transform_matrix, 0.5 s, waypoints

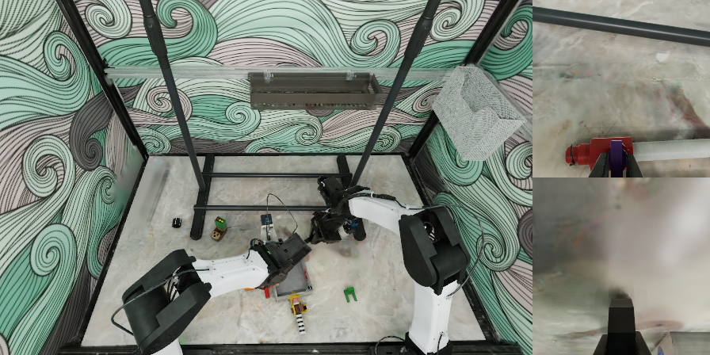R 341 -95 33, -7 37 -93, -98 -20 -1, 14. L 302 60 73, 69 9 -72, 15 -99 3, 12. Camera -52 74 844, 63 -1 -78, -1 -100 1
right matrix: 0.186 -0.980 -0.066 0.341 -0.908 -0.197 0.370 -0.095 -0.376 -0.009 -0.927 0.033; gripper: 0.014
left matrix: 0.706 0.152 0.692 0.302 0.128 -0.988 0.086 0.060 0.697 0.028 -0.717 0.073; gripper: 0.012

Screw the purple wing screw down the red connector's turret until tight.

right matrix: 0.182 -0.981 -0.062 0.342 -0.913 -0.192 0.361 -0.098 -0.366 -0.009 -0.931 0.032; gripper: 0.000
left matrix: 0.705 0.152 0.693 0.302 0.130 -0.988 0.084 0.058 0.698 0.031 -0.716 0.074; gripper: 0.028
